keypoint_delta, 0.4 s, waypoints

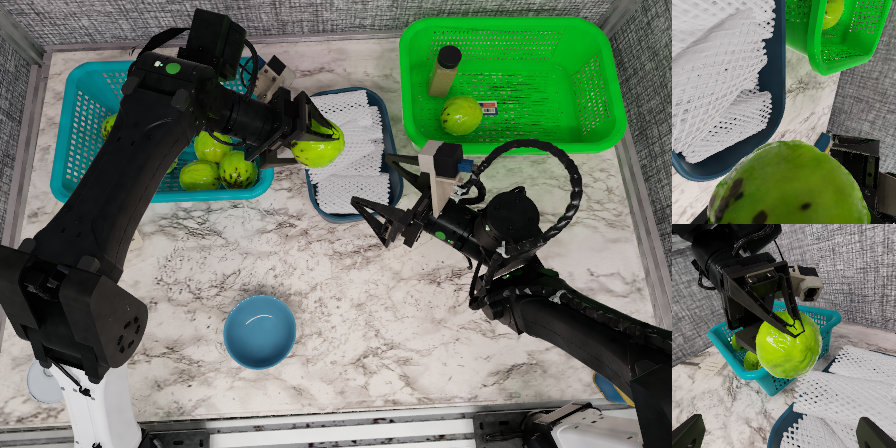R 61 563 228, -83 8 55, 55 29 79, 92. L -28 571 288, 79 62 -1, 61 -78 9, 70. Camera 750, 0 96 28, 100 0 0

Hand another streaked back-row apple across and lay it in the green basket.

R500500500497499496503501503 L508502496499489483517484489
